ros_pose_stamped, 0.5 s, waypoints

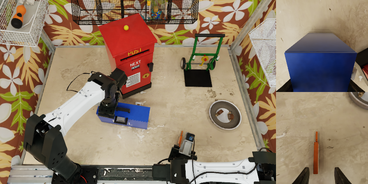R 116 -174 65, 63 -25 -74, -34 -94 3, 41. L 279 152 116, 2 9 -100, 98 -17 0, 72. Camera -5 10 855, 45 2 -89, 1 -100 -2
right_pose: {position: {x: 0.1159, y: -0.1742, z: 0.0654}, orientation: {x: 0.919, y: -0.156, z: 0.353, w: 0.075}}
right_gripper: {position: 0.0408}
left_pose: {position: {x: 0.2792, y: 0.1516, z: 0.1158}, orientation: {x: -0.765, y: -0.643, z: -0.036, w: 0.027}}
left_gripper: {position: 0.0720}

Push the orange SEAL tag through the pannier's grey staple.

right_pose: {position: {x: 0.1231, y: -0.1664, z: 0.0189}, orientation: {x: 0.921, y: -0.156, z: 0.352, w: 0.058}}
right_gripper: {position: 0.0403}
left_pose: {position: {x: 0.2791, y: 0.1517, z: 0.1158}, orientation: {x: -0.765, y: -0.643, z: -0.036, w: 0.027}}
left_gripper: {position: 0.0305}
